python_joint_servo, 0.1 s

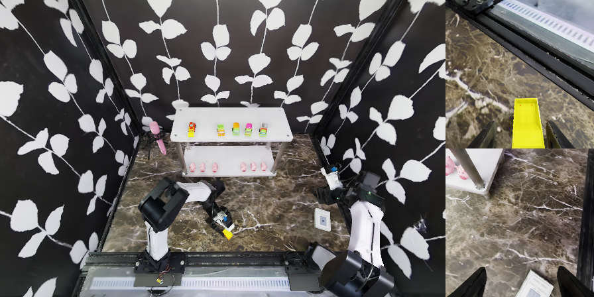R joints -34 60 51 -53 -30 -43, 252 -372 180, 62 18 -77, 27 -96 -1, 76. L joints -40 108 55 -44 50 102, 126 31 32, -56 -54 -63, -68 73 -2, 52. Camera -110 60 906, 63 -1 -78, 0 -100 1
right.servo_j([-0.602, 1.056, 0.893, -0.920, -0.519, -0.747])
right.gripper.move(0.076)
left.servo_j([-0.703, 1.892, 0.951, -0.761, 0.868, 1.775])
left.gripper.move(0.052)

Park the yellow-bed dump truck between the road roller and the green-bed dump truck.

right.servo_j([-0.602, 1.056, 0.892, -0.920, -0.517, -0.747])
right.gripper.move(0.077)
left.servo_j([-0.716, 1.917, 0.943, -0.749, 0.873, 1.779])
left.gripper.move(0.047)
